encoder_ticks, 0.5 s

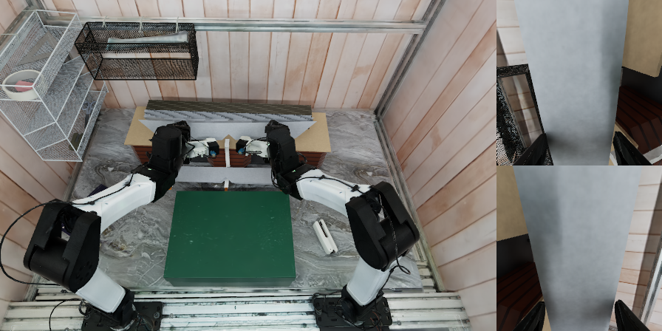R joints 31 101 62 20 25 -79, 476 -107 196, 95 6 -31, 31 -3 95, 66. L joints -22 93 57 15 -17 85, 470 160 205, 94 -8 -34, -34 6 -94, 59. Camera -123 -11 898, 56 -2 -83, -2 -100 1
2405,3202,2752,2271,2334,1150,66,1795,3110,2697,2218,1859,3013,59

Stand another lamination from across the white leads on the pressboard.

2408,3208,2750,2288,2343,1150,48,1798,3117,2693,2238,1862,3015,49
